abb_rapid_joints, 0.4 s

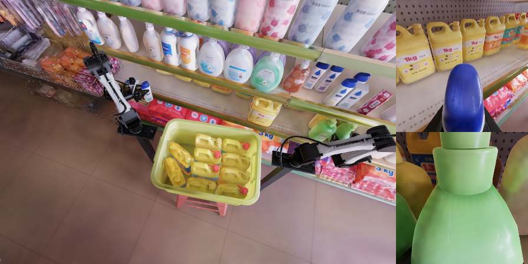R joints -73 153 49 78 -69 -23, 258 -730 80, 99 -3 -16, -4 -100 -2, 80. L joints 46 117 27 16 80 74, 278 471 164, 74 -65 -16, -66 -75 -1, 37. Camera -407 -17 1077, 45 10 -89, 22 -98 0
T_ROB_R: MoveAbsJ [-72.9,153.4,48.7,78.3,-69.2,-23.3], vmax, fine, tool0;
T_ROB_R: g_MoveTo 80.1;
T_ROB_L: MoveAbsJ [46.1,117.2,27.4,15.5,80.4,74.4], vmax, fine, tool0;
T_ROB_L: g_MoveTo 36.7;

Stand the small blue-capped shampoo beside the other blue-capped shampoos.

T_ROB_R: MoveAbsJ [-77.9,152.4,44.9,79.5,-71.4,-28.1], vmax, fine, tool0;
T_ROB_R: g_MoveTo 81.1;
T_ROB_L: MoveAbsJ [36.4,107.6,18.9,24.1,84.3,60.8], vmax, fine, tool0;
T_ROB_L: g_MoveTo 0.0;
